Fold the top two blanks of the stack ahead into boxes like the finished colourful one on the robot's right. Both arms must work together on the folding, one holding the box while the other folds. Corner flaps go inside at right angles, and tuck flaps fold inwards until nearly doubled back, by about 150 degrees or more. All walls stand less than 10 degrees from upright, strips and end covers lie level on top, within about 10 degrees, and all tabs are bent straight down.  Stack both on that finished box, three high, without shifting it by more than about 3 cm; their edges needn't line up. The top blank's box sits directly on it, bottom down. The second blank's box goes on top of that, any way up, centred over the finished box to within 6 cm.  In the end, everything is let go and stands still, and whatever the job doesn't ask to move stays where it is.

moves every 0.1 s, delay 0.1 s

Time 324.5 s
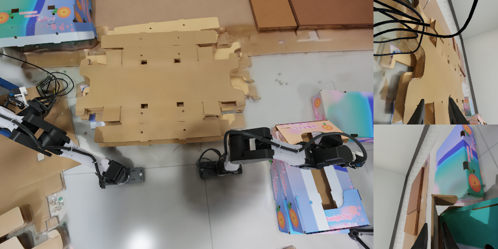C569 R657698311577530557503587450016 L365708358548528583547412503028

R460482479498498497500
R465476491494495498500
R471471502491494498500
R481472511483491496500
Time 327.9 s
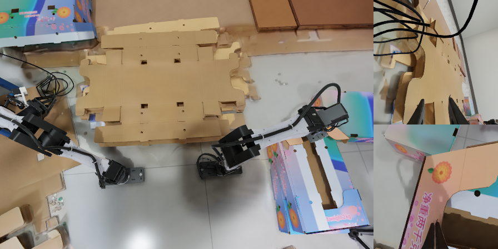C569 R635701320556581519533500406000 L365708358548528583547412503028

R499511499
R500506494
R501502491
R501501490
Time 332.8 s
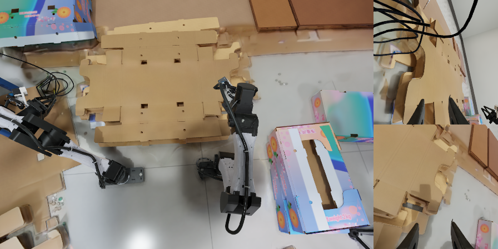C569 R554696354511565575576446536039 L365708358548528583547412503028

R457513484500478476500
R458514483501479476505
R461515482501481475505
R463515482502483475506
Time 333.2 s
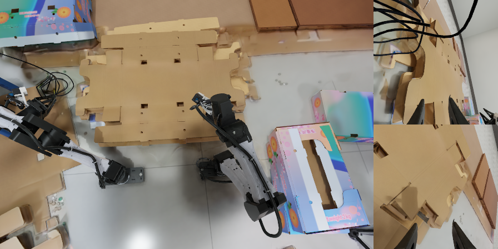C569 R535699348497562578546431556043 L365708358548528583547412503028

R463513483504483475500
R462513485504484475500
R461514486504484475500
R474516482508492482500
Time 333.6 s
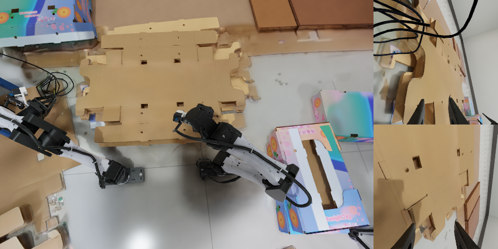C569 R518704341488562577509423563048 L365708358548528583547412503028

R487516478511499490500
R497516476514505496500
R497514478516508501500
R495514479517509504500
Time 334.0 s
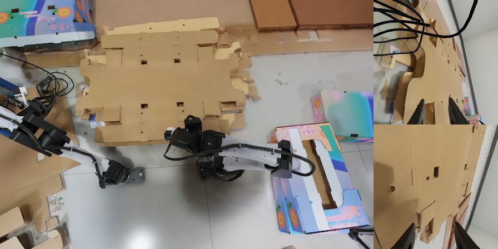C569 R511712331488560579488420558048 L365708358548528583547412503028

R494512479517509507500
R493514481516509510500
R491517482514508513500
R493523485510506514500
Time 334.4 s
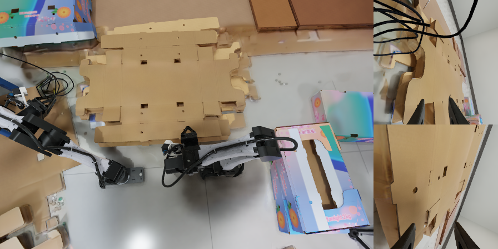C569 R509720322495550586484414549048 L365708358548528583547412503028

R495526487507504513500
R497516493505503510500
R497505498504502508500
R496498500503501506500
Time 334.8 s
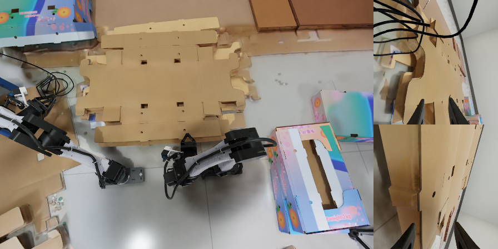C569 R509728318496545589492411545048 L365708358548528583547412503028

R497498500503500503500
R497498500504499502500
R497498500504499501500
R497497500503498501500
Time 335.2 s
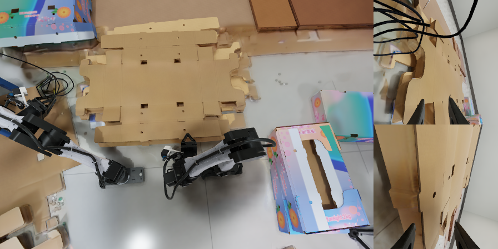C569 R509728318496545589496411545048 L365708358548528583547412503028

R497497501503498501500
R498498501
hold
hold
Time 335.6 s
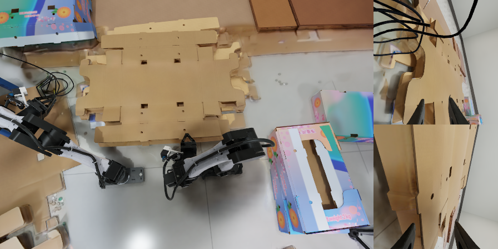C569 R508727318494542590496409542048 L365708358548528583547412503028

hold
hold
hold
R490509503494500499507
R479517507489500499507
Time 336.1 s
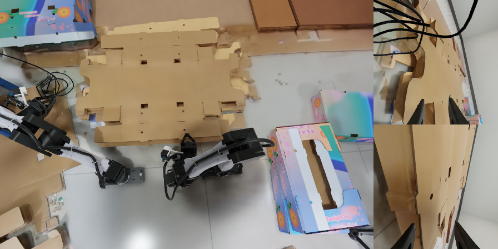C569 R507728318493542590498409542050 L365708358548528583547412503028

R476521511486499494509
R477521512484497490506
R481526512485495489505
R484528510487495489500
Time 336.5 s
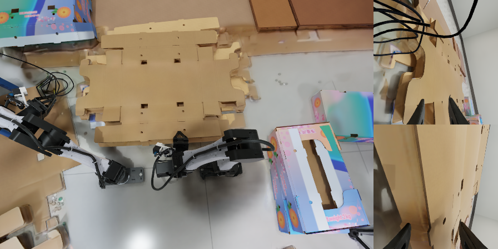C569 R498734322492553584505416554060 L365708358548528583547412503028

R492524506491495488500
R500520502494496490500
R502516500496497494500
R502515500497498496500
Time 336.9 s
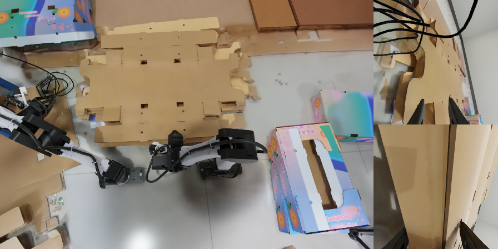C569 R494740324493559580497419559062 L365708358548528583547412503028

R502517499496499496500
R503516498495499496500
R504515497494500496500
R505515492493500496500
